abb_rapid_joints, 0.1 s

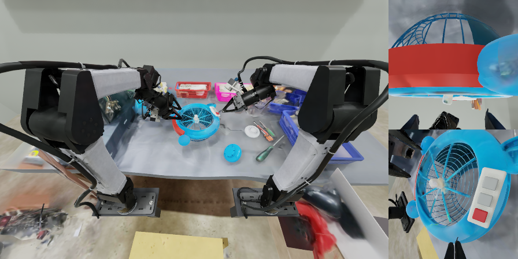R joints 0 108 84 -67 -52 -30, 347 -124 162, 0 80 -60, 51 -52 -69, 0. L joints -10 102 76 -50 44 -112, 347 84 144, 7 -70 -71, 99 11 -1, 60. Camera -76 17 564, 61 -1 -79, 0 -100 1
T_ROB_R: MoveAbsJ [0.4,107.6,84.4,-66.9,-52.4,-30.4], vmax, fine, tool0;
T_ROB_R: g_MoveTo 0.0;
T_ROB_L: MoveAbsJ [-9.5,102.1,76.5,-50.1,43.6,-111.7], vmax, fine, tool0;
T_ROB_L: g_MoveTo 60.5;

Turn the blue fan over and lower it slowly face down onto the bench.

T_ROB_R: MoveAbsJ [-0.2,110.9,87.9,-67.4,-56.5,-33.1], vmax, fine, tool0;
T_ROB_L: g_MoveTo 60.2;
